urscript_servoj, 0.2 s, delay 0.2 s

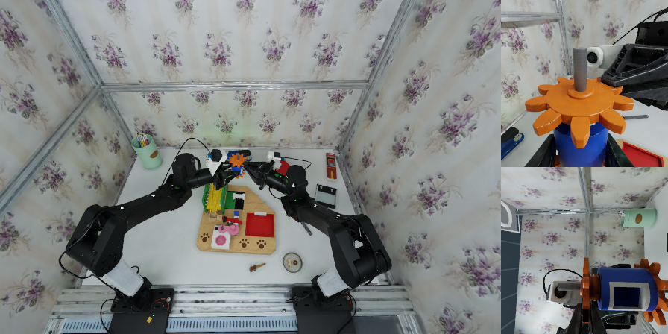R joints 21 88 45 52 -39 99, 365 -49 308, 49 86 11, 1 12 -99, 5. L joints -27 95 59 26 39 8, 381 -4 268, 41 -90 -13, -91 -41 -4, 43. Camera -127 -60 887, 64 -1 -77, -1 -100 0
servoj([0.3695, 1.5366, 0.7856, 0.8992, -0.6776, 1.7244]) # right
rq_move(240) # right
servoj([-0.4628, 1.6652, 1.0332, 0.4595, 0.6774, 0.1401]) # left
rq_move(130) # left

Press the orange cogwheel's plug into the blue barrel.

servoj([0.3712, 1.5466, 0.7701, 0.9241, -0.6703, 1.7227]) # right
rq_move(255) # right
rq_move(255) # left
